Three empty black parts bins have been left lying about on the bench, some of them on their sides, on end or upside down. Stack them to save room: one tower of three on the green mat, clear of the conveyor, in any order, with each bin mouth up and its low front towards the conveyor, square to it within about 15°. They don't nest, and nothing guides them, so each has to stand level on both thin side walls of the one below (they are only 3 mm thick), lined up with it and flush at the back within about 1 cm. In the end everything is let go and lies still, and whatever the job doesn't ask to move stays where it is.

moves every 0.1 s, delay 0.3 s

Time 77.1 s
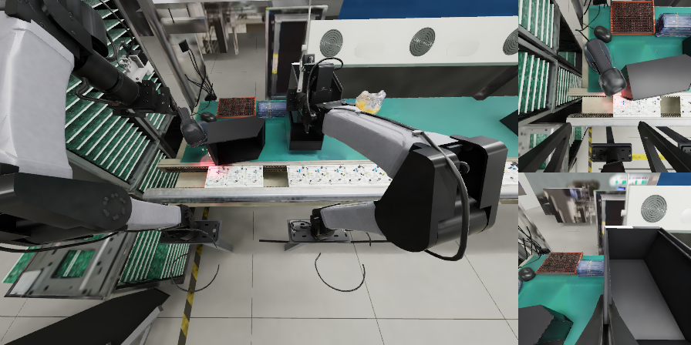C559 R534579382500533594600499501004 L426569344502588547600498500092

R500521499
R499521499
R499521499497500499497
R499522499497500499497
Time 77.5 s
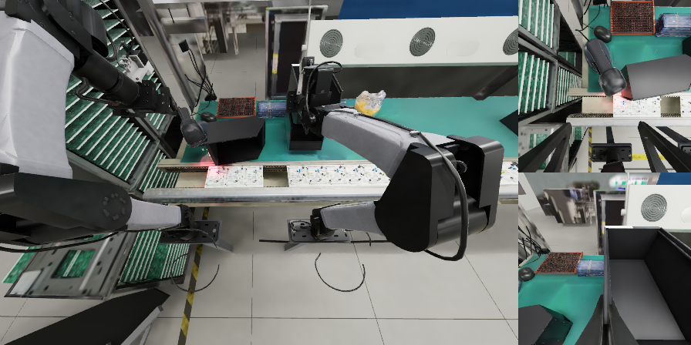C559 R534580382500532595600499501004 L426569344502588547600498500092

R499520499496500499497
R499513500
R499505500
hold
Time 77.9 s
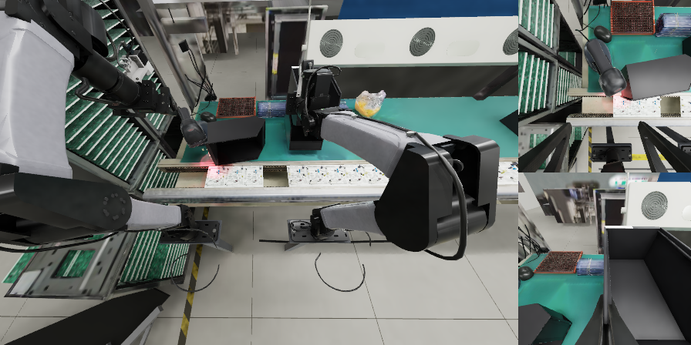C559 R534583382500533594600498501004 L426569344502588547600498500092

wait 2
R501502500
R501504500
R501506500
R501506500
R500506501
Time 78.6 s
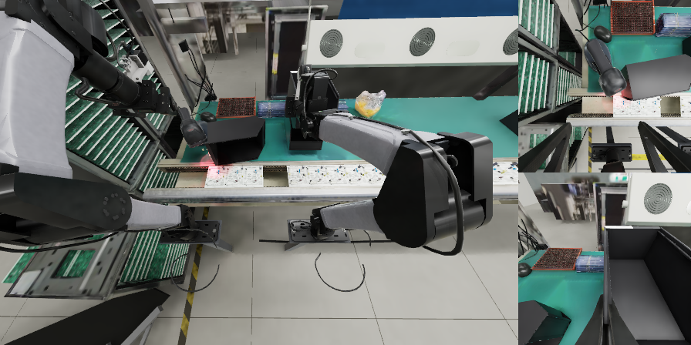C559 R534585382500535594600498501004 L426569344502588547600498500092

R500505501
R500503502
R500502501
hold
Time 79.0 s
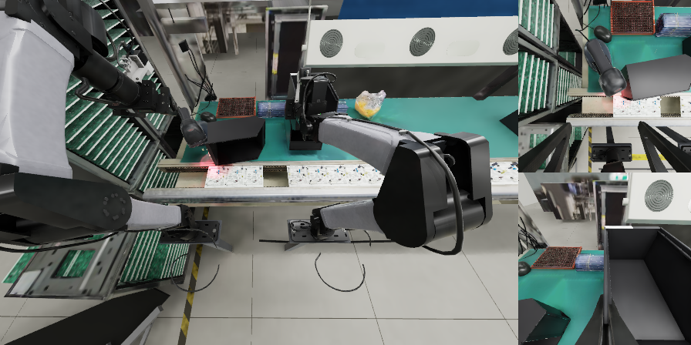C559 R534587381500535594600498501004 L426569344502588547600498500092

hold
R501501501500500500528
R501501501500500500528
R500505499498500500520
